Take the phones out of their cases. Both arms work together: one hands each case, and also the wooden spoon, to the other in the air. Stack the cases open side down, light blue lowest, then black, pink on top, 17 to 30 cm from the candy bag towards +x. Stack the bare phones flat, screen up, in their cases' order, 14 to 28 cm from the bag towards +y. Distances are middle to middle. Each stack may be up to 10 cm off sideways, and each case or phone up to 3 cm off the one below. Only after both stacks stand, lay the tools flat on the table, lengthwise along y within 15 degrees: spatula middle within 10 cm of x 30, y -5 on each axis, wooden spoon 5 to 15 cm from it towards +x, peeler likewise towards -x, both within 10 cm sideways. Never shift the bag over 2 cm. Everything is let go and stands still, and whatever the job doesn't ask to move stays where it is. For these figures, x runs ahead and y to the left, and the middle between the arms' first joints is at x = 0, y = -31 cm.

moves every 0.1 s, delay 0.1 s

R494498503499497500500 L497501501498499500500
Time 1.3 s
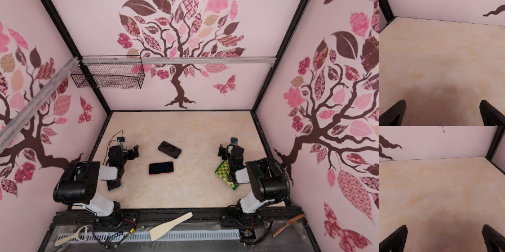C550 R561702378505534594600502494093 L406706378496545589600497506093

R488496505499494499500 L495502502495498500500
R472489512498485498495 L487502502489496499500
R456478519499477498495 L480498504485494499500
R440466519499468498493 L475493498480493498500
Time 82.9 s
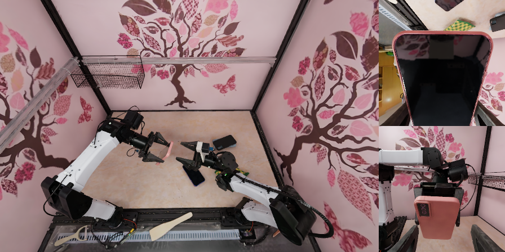C550 R489640333406472520522494597065 L475647333585549482523496597074

R500502501 L501499501
L501499501
L501499501
hold
R499501501
R497500502499501500500 L500500500
R492498504498501500500
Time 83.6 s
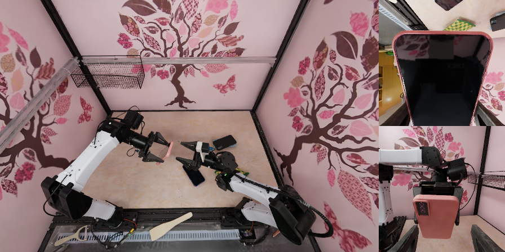C550 R489640333406472521523494597065 L475647333585549482523496597074

R487496505497501500500
R482494507497501500500
R479489510497501501500
R480487509
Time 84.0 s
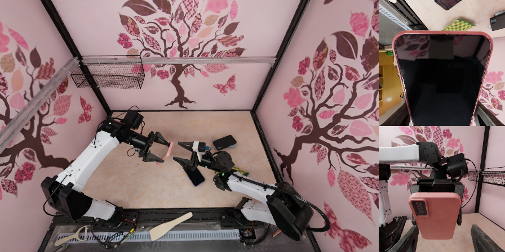C550 R485641334406474522523498597065 L475647333585549482523495597074

R482487508
R488489505
R489488504
R489489503
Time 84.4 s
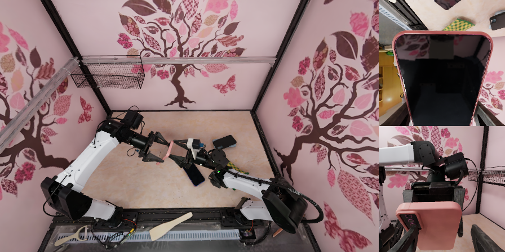C550 R480640336406474523524500597065 L475646333585549482523495597074

R489488502
R489489501
R488488501 L501502499
R488488500503499501500 L501503499
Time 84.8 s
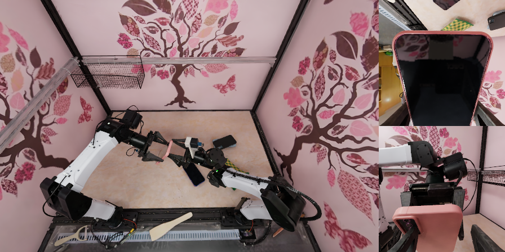C550 R478639337407474524525501597065 L474646333586549484522494597074

R488488499503498501500 L502503499
R488488499503498501500 L502503498
R489487498503498501500 L503503498
R491488497503499501500 L503503497
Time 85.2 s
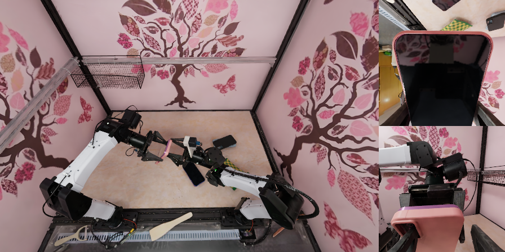C550 R476639337406474524524501597065 L474646334586549484521495598074

R495491498503499501500 L503502498
R496492499 L502502499
R496492499503500501500 L502501499
R496492499503500501500 L502501499
R496491499503499501500 L502501499
R496492499503499500500 L502501499
R496492499503499500500 L502501499
R496492499503499500500 L502501499
R496492499503499500500 L502501499
R496492499503499500500 L502501500
